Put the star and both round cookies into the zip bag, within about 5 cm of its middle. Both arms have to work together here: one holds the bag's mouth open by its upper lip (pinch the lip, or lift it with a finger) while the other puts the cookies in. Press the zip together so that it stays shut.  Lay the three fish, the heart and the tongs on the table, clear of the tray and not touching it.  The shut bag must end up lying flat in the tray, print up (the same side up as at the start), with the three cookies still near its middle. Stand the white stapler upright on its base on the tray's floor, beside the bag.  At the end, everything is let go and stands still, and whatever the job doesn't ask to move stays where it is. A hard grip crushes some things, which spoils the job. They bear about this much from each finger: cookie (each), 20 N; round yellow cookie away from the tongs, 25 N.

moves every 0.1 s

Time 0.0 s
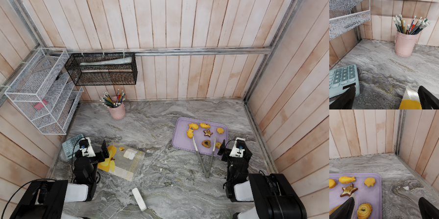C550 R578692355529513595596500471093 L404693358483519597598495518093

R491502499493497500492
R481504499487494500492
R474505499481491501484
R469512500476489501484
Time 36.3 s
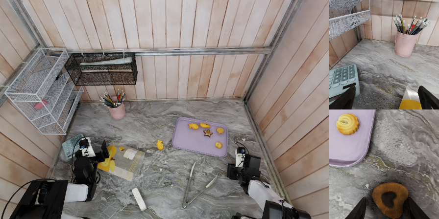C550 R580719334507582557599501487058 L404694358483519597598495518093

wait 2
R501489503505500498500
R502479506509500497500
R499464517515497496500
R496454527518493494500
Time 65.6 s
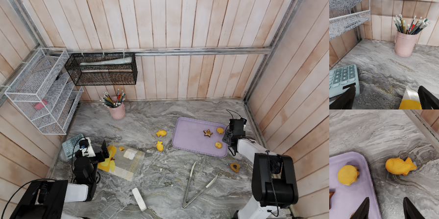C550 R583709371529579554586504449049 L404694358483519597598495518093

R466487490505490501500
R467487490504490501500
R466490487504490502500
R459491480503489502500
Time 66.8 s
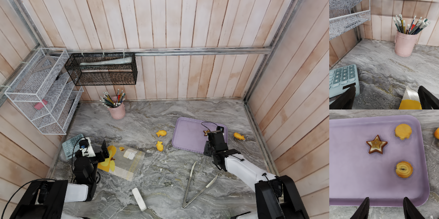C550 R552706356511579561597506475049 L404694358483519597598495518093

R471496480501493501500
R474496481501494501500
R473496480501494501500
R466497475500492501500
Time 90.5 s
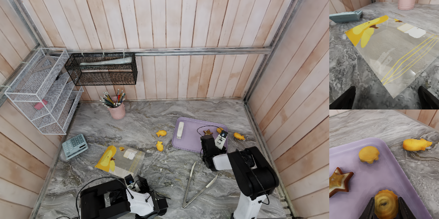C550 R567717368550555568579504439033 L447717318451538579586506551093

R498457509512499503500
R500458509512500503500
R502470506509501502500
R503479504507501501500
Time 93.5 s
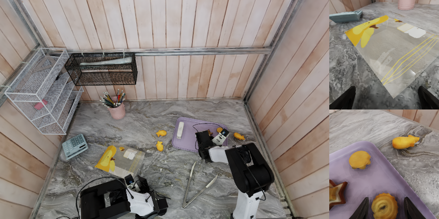C550 R568717368560558555565504424051 L447717318451538579586506551093

R498509498496501499500
R498507498497501499495
R498507499497501499495
R498507499497501499494
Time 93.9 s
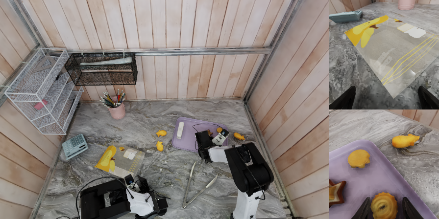C550 R568718368560558554565503424046 L447717318451538579586506551093

R498507499497501499494
R498506499498501499494
R499504498498501499494
R500502499499501500494
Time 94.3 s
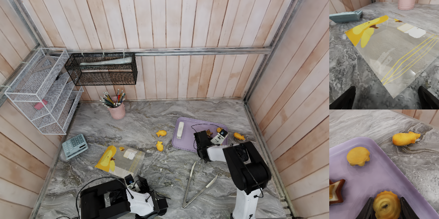C550 R567719368561558553564502424038 L447717318451538579586506551093

R500502499499500500494
R501502499499500500494
R501501499500500500495
R501501499500500500495
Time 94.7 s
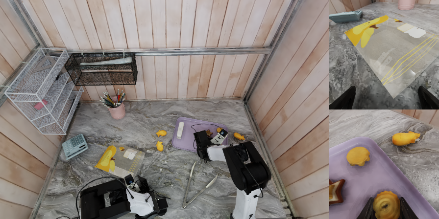C550 R567719368562559553564502423037 L447717318451538579586506551093

R501502499499500500507
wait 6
R499492501502499501500
R498483503505499502500
R498472505508499503500
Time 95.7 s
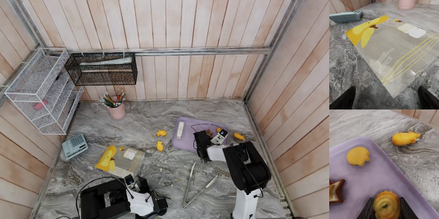C550 R567719368561558553564502423037 L447717318451538579586506551093

R497460508512499504500
R497457509513499504500
R497461508512499504500
R498474505508499503500
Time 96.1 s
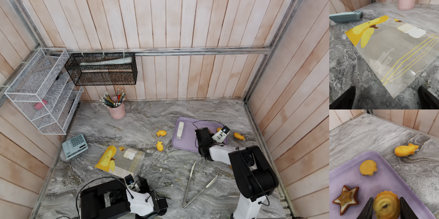C550 R567710370560555558564511424037 L447717318451538579586506551093

R498482503505499502500
R498486502504499501500
R498487502504499501500
R499486503504500501500
R499486503504500501500
R499487502504500501500
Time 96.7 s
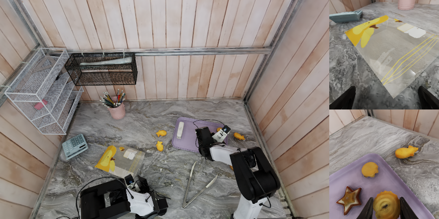C550 R567708370560555559564512424037 L447717318451538579586506551093

R499490502503500501500
R500495501
R500500501
hold
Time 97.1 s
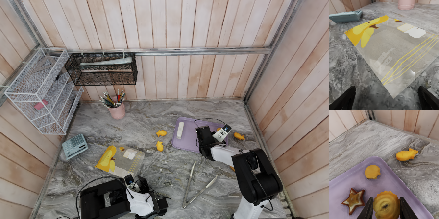C550 R567706370559554560564514424037 L447717318451538579586506551093

hold
R488501497501492500500 L494499503500498501500
R477500493501484499500 L489499507501497502500
R467500490501476499500 L485499511502495502500
R460497493502472500500 L482499512502494503500
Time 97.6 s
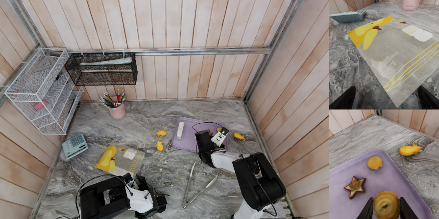C550 R562707366552553567574512433037 L444717320447538576583505555093

R458494496504471500500 L482500513502494503500
R457494497504471500500 L482500513501494503500
R456495496504470500500 L483500513501494502500
R455495496504470500500 L484500512501494501500
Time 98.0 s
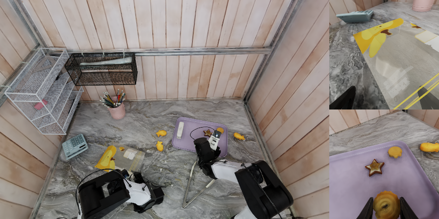C550 R551707363533552579589511455037 L439718323440538571578506563093

R455494495504470501500 L490504508499497500500
R454493494504470501500 L495508504498500499500
R454493493504469501500 L498512501496501498500
R454493492504469501500 L497515499495501497500
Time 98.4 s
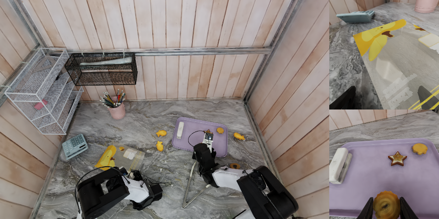C550 R540706360511551585598510481037 L437719326440537571577505563093

R454494491503469500500 L497515498494500497500
R453494490503469500500 L497514496493500497500
R452494489504468501500 L497513496493499497500
R453494488504468501500 L497513495492499497500
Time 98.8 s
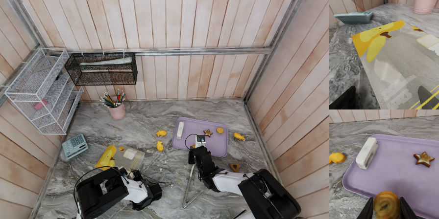C550 R529706357489551585599509508037 L437719326441536572578504562093

R453495487503468501500 L497513495490498495500
R452493486504468501500 L497513494487499493500
R451492485504467501500 L497513494484499491500
R452493484504467501500 L498513493483499490500
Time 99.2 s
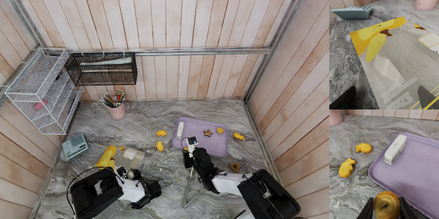C550 R518706353466550580594507535037 L437719326443543570578502563093

R453494483503467501500 L498513493483500491500
R452494483503467501500 L498513492483500492500
R451493484503467501500 L498512492483501491500
R450494484503467501500 L498512492482501491500
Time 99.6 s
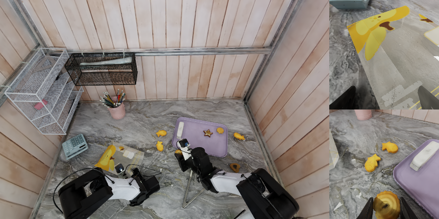C550 R507704349447549569581505559037 L437720326446553565578502563093

R451496482502467501500 L499512491482501491500
R453499480501467500500 L499512491483502491500
R454500479501467500500 L499512491486502494500
R455500478501467500500 L499512490488502495500
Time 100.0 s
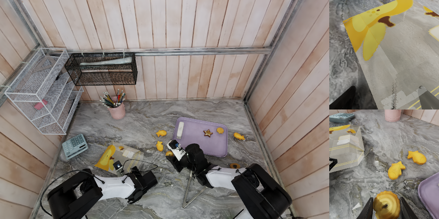C550 R495703346430548553562503578037 L437720327450562560578502563093

R455501477500467499500 L499512490490502497500
R456502476500467499500 L499512490491502498500
R454505475500467499500 L499512490491502498500
R454509474500467500500 L499512490492501498500
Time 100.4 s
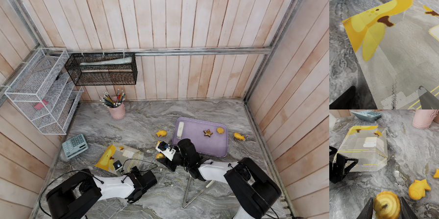C550 R483703343419549533538500592037 L437720327450563560578502562093

R466510477499475500500 L499512490492501498500
R471513481499480501500 L499512490492501498500
R474514484499485502500 L499511491492501498500
R472515488499488502500 L499511491492501499500
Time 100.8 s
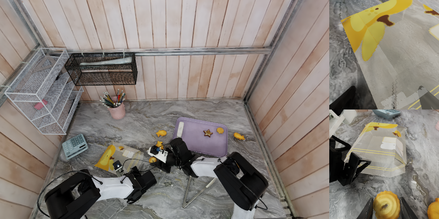C550 R475707339416551520523500597037 L437720327451563560578501562093

R476514490500490503500 L499511490492500499500
R480510493500493504500 L499511490492500499500
R483507496501494504500 L499511491492500499500
R484505497501495504500 L499511491492500499500
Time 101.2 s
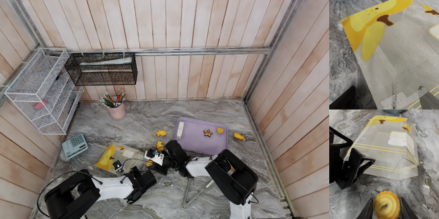C550 R471712337416552516519500598037 L437720327451563560579501562093

R485502497501496504500 L499511490492500499500
R488503497500496504500 L499511490492500499500
R491505497499497503500 L499511491492500499500
R493508497498497502500 L499511491492500499500
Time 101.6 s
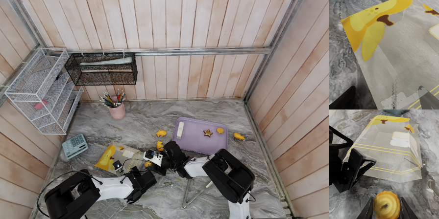C550 R470713337416551516518500598037 L437720327451563560579501562093

R494508497498497502500 L499511491492500499500
R493505497498497502500 L499511491492500499500
R493503497499497502500 L499511491492500499500
R493501497499497503500 L499511490492500499500
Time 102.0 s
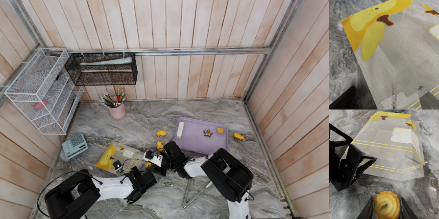C550 R470715337416552516518500598037 L437720327451563560578501562093

R493501497499497503500 L499511490492500499500
R493501497499497503500 L499511490492500499500
R493501497499497502500 L499511491492500499500
R494501497499497502500 L499511491492500499500
R495499497499497502500 L499511491492500499500
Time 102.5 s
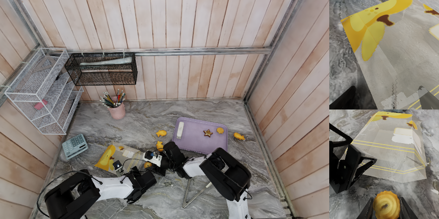C550 R469715337415551514517501599037 L437720327451563560578501562093

R497498497 L499511490492500499500
R499499498 L499511491492500499500
L499511491492500499500
L499511491492500499500
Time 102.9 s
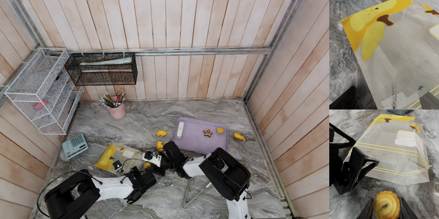C550 R468715336414550513515501599037 L437720327451563560578501562093

L499511490492500499500
L499511491492500499500
R495502502 L499511491492500499500
R490502503 L499511490492500499500
R486503504 L499511491492500499500
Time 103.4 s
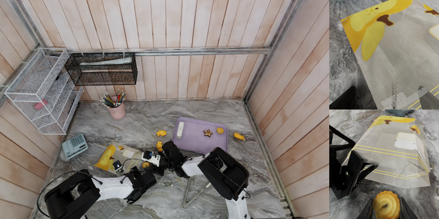C550 R467715337414549512515501599037 L437720327451563560579501562093

R485505504 L499511491492500499500
R487506505 L499511490492500499500
R488507506500503498500 L499511491492500499500
R490507507500503498500 L499511491492500499500
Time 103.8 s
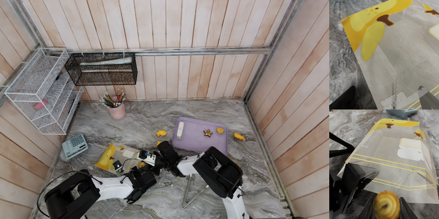C550 R461715337413549511513502599037 L437720327451563560579501562093

R490506508500503498500 L499511491492500499500
R491507508500503498500 L499511490492500499500
R492508507500503498500 L499511490492500499500
R491509506499503498500 L499511491492500499500
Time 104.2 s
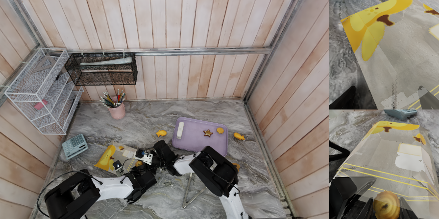C550 R457716339413548511513501599037 L437720327451563560579501562093

R490509507499503498500 L499511491492500499500
R490507508500503498500 L499511491492500499500
R491506507500503498500 L499511491492500499500
R493507506500503497500 L499511490492500499500
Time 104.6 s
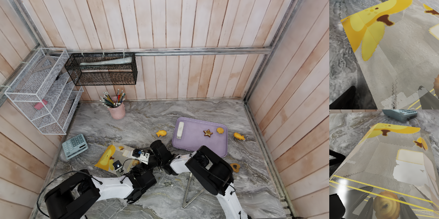C550 R453717340413548511514501599037 L437720327451563560579501562093

R496508505499503497500 L499511491492500499500
R497509505499503497500 L498511491492500499500
R497508505499503497500 L499511491492500499500
R495507506499503497500 L499511490492500499500
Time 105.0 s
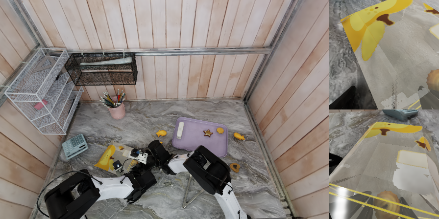C550 R451718341413548511514502599037 L437720327451564560578501562093

R495505506500502497500 L499511490492500499500
R498505506500503497514 L499511490492500499500
R500504505500503498507 L499511490492501500500
R500504503501502498500 L500511491492501500500
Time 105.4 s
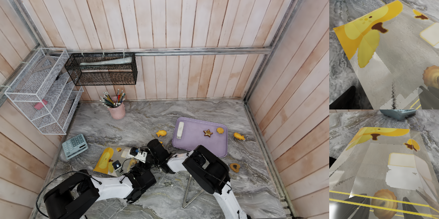C550 R450718342413549512515502599046 L437720326451564560578501562093

R499504500 L500511491492501500500
R500505500 L500511491493501500500
R500504500 L500511491493501500500
R500503500 L499511491493501500500
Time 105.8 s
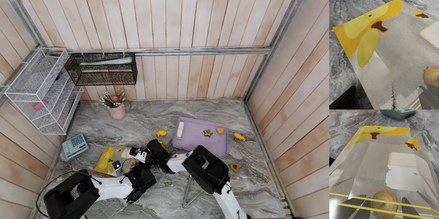C550 R449718343414549513516502599044 L437720326452564560578501562093

R501503500 L499511491493501500500
R501503500 L499511492493501500500
R501503499 L499511491493501500500
R501502499 L499511491493501500500
R501502499 L499510491493501500500
R500502499 L499511491493501500500
R500502499 L499511491493501500500
R500502499 L499510491493501500500
R500502499 L499510491493501500500
L499510491493501500500
L499510491493501500500
L499510491493501500500
L499510491493501500500
R509500498 L499511491493501500500
R518498497 L499511491493501500500
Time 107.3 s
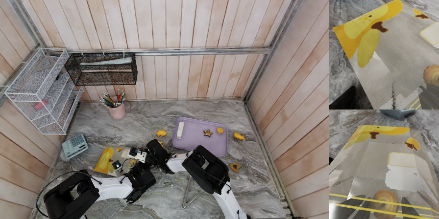C550 R450719343414549513516501599044 L437720326452564560578501562093

R529495495 L499510491493501500500
R539491494 L499510491493501500500
R547475497 L499510491493501500500
R552459503499502500500 L499510491493501500500
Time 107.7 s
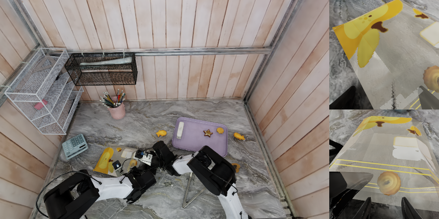C550 R459719340416552513516502599044 L437720326452564560578501562093

R550454510500508502515 L499511491493501500500
R546453513501513505515 L499511491493501500500
R535466510500513505508 L499511491493501500500
R534480512499518504500 L499510491493501500500
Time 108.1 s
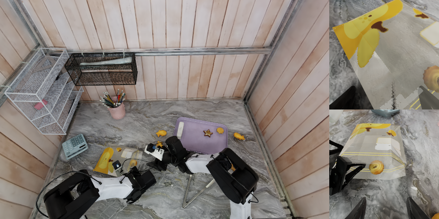C550 R472709343417552521526502597058 L437720326452564560578501562093

R533484518499522504500 L499510491493501500500
R536483522500527505500 L499511491493501500500
R536478527502529506500 L499511491493501500500
R537476531504531507500 L499510491493501500500
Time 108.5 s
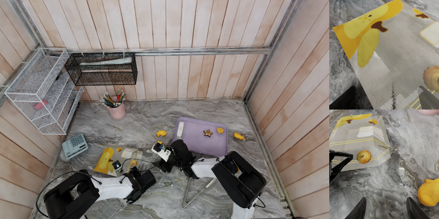C550 R481711345425555536546504589058 L437720326452564560578501562093

R537476531504531508500 L499510491493501500500
R538476531504532508500 L499510491493501500500
R539476530504532508500 L499510491493501500500
R540475530505532508500 L499510491493501500500
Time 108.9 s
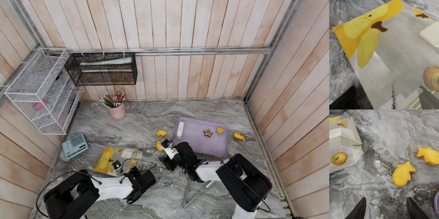C550 R489711350435555552565504576058 L437720326452564560578501562093

R540476530505532508500 L499510491493501500500
R542477529505533508500 L499511491493501500500
R542478528505533508500 L499510491493501500500
R544478527505533508500 L499510491493501500500
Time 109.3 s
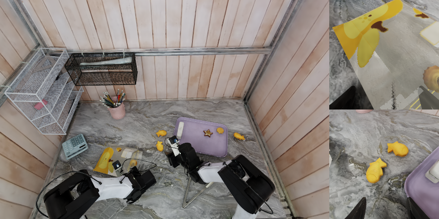C550 R499711356451554568583504556058 L437720326452564560578501562093

R544477527505533508500 L499511491493501500500
R545477527505533508500 L499510491493501500500
R546478525505533508500 L499510491493501500500
R546479525505533507500 L499510491493501500500
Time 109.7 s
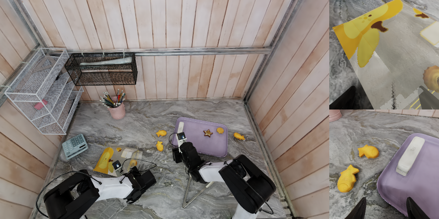C550 R509710362470553579595505532058 L437720326452564560578501562093

R546479525505533507500 L499511491493501500500
R545479525505534507500 L499511491493501500500
R545481525505534507500 L499510491493501500500
R547485523504534506500 L499510491493501500500
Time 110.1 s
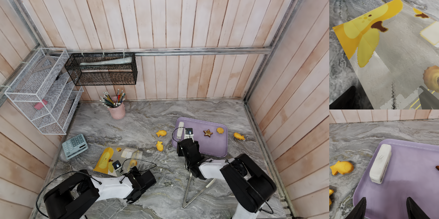C550 R520707369495551586600508502058 L437720326452564560578501562093

R548490521502533505500 L499511491493501500500
R549493519502533504500 L499510491493501500500
R548493517502533504500 L499510491493501500500
R548493516502533504500 L499511491493501500500
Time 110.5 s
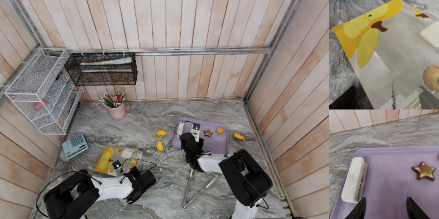C550 R530707375517552584596509474058 L437720326452564560578501562093

R549493515502534504500 L499510491493501500500
R550492515502534503500 L499510491493501500500
R550493513502534503500 L499510491493501500500
R550495511502533502500 L499511491493501500500
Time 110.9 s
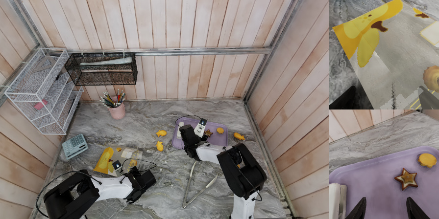C550 R540707381539553576585511449058 L437720326452564560578501562093

R550495509501533502500 L499510491493501500500
R550496507501533502500 L499510491493501500500
R550495506501533501500 L500510491493501500500
R550495505501533501500 L499511491493501500500
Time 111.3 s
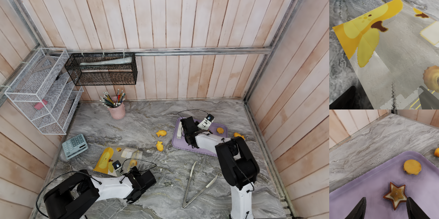C550 R551707387556555562567513427058 L437720326452564560578501562093

R550496503500533500500 L499510491493501500500
R540496497500525499500 L499510491493501500500
R538495494500523498500 L499511491493501500500
R535495493500521498500 L499511491493501500500
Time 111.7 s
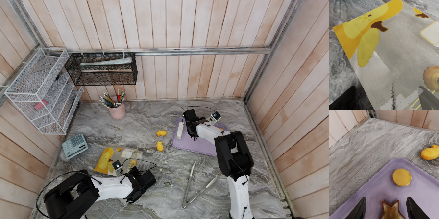C550 R559708390567557549551513415058 L437720326452564560578501562093

R534493498501521498500 L499510491493501500500
R528493496501516498500 L499510491493501500500
R529492493500515497500 L499511491493501500500
R527492493500514497500 L499510491493501500500
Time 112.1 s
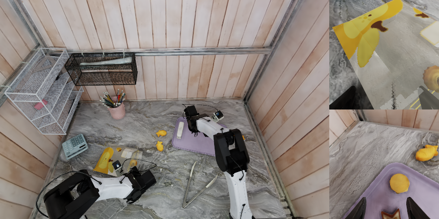C550 R563708391572558539539513409058 L437720326452564560578501562093

R525491497501513497500 L499511491493501500500
R525492496501513497500 L499510491493501500500
R525492495501513496500 L499510491493501500500
R525492496501513496500 L499511491493501500500
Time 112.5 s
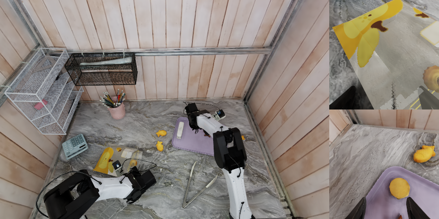C550 R566708393574558532531513406058 L437720326452564560578501562093

R523492495501511496500 L499510491493501500500
R521491493500508496500 L499510491493501500500
R519491492500506496500 L499510491493501500500
R517490494501505496500 L499510491493501500500
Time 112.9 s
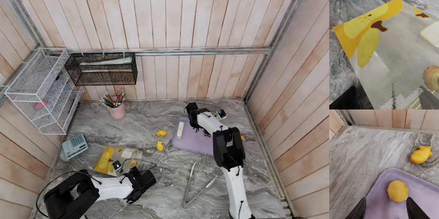C550 R567708393576559529527512404058 L437720326452564560578501562093

R516490495502505496500 L499511491493501500500
R516490496502505496500 L499511491493501500500
R514491496502504497500 L499510491493501500500
R509492497501503498500 L499510491493501500500
